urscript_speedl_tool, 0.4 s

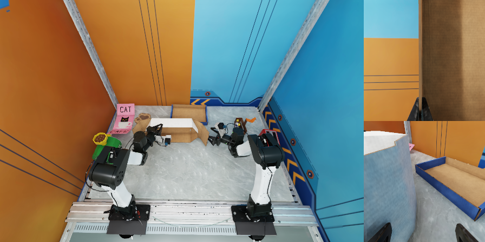R 176 799 562, -81 17 57, 58 4 81, 75. L -129 712 553, 49 5 87, 0 100 -5, 3. Camera 882, 0 77 64, 100 0 0

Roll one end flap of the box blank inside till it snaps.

speedl(in_tool([-0.007, -0.091, 0.085, 0.00, -0.04, 0.05]), a=5) # right
rq_move(47) # right
speedl(in_tool([0.000, 0.000, 0.000, 0.00, 0.00, 0.00]), a=5) # left
rq_move(255) # left
